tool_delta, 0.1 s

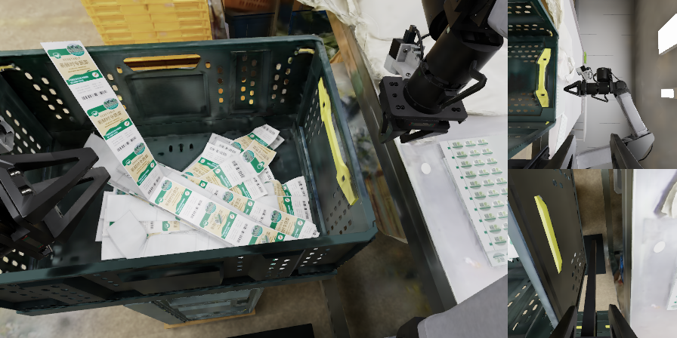R 243 453 279, -4 100 -5, 100 4 3, 32. L -140 330 152, 78 1 63, 0 -100 2, 34. Camera 588, 6 90 43, 100 -7 0

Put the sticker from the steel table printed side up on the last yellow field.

R507538505498505520501 L500500500500500500501
